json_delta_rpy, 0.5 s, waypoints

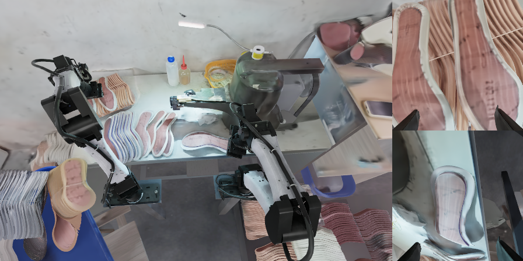R 156 -178 100, 29 20 -94, -94 25 -23, 75. L 432 413 125, 44 7 -89, 12 -99 -2, 74. Camera -187 -16 838, 49 -3 -87, -7 -100 0

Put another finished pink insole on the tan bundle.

{"right": {"position": {"x": 0.1, "y": -0.2, "z": -0.3}, "grip": 0.83}, "left": {"position": {"x": -28.0, "y": -65.9, "z": 24.6}, "rotation": {"roll": -4.8, "pitch": -2.4, "yaw": -6.9}}}
